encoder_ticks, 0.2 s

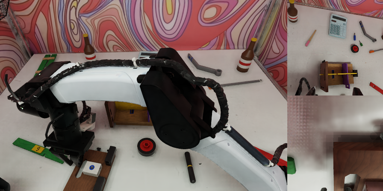R joints 72 142 128 -76 -13 83, 118 159 34, -20 5 -98, -21 -98 -1, 19. L joints -24 88 130 -83 3 -26, 300 166 422, 66 -35 -67, -12 -92 36, 41. Camera -127 -34 495, 74 2 -68, 0 -100 -3
2863,3660,3500,1182,1906,2997,19,1775,3044,3522,1099,2078,1750,41

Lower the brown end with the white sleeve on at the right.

2862,3662,3501,1174,1906,2998,19,1775,3044,3522,1099,2078,1750,42
